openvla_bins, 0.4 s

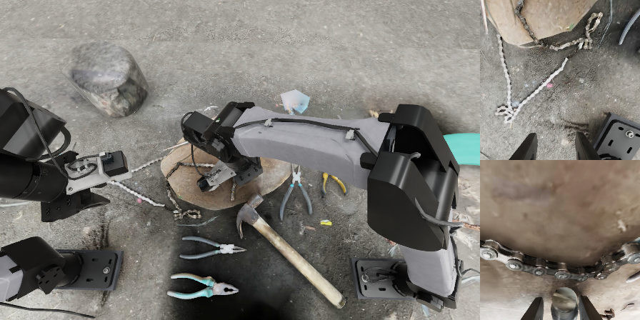R 16 19 582, 18 21 96, -51 -81 28, 32. L -273 65 429, 21 28 94, 35 87 -34, 36. Camera 808, 0 -40 -92

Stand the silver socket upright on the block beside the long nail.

123 131 127 132 131 127 89 128 128 128 128 128 128 99
